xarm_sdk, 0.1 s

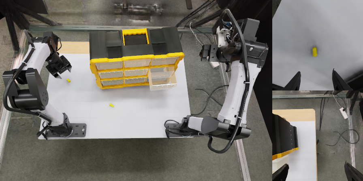R 273 -359 314, 51 -2 -86, -2 -100 1, 92. L 284 330 80, -5 -6 -100, 68 -73 1, 51. Camera -127 1 934, 35 -5 -93, -1 -100 5
right.set_servo_cartesian([273.2, -358.6, 314.2, 179.0, -31.0, -0.7])
right.set_gripper_position(850)
left.set_servo_cartesian([283.9, 330.1, 79.7, 179.3, 4.3, 42.7])
left.set_gripper_position(471)

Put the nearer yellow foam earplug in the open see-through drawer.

left.set_servo_cartesian([283.2, 330.0, 68.9, 180.2, 4.6, 43.5])
left.set_gripper_position(462)
